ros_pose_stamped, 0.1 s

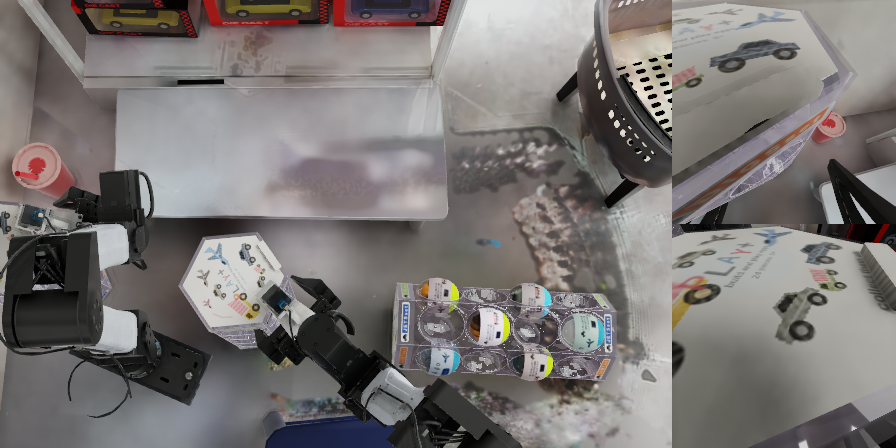R 156 143 314, 28 80 -54, 94 -33 -1, 93. L 121 524 315, -19 82 -54, 98 22 -2, 94. Camera 49 -3 1544, 21 9 -97, 38 -92 0
right_pose: {position: {x: 0.1556, y: 0.1427, z: 0.3145}, orientation: {x: -0.717, y: -0.505, z: -0.391, w: 0.280}}
right_gripper: {position: 0.0934}
left_pose: {position: {x: 0.1212, y: 0.5239, z: 0.3146}, orientation: {x: -0.550, y: -0.682, z: -0.296, w: 0.380}}
left_gripper: {position: 0.0936}

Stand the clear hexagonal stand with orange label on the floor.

right_pose: {position: {x: 0.1563, y: 0.1432, z: 0.3184}, orientation: {x: -0.717, y: -0.502, z: -0.396, w: 0.280}}
right_gripper: {position: 0.0945}
left_pose: {position: {x: 0.1211, y: 0.5255, z: 0.3175}, orientation: {x: -0.548, y: -0.680, z: -0.298, w: 0.386}}
left_gripper: {position: 0.0944}
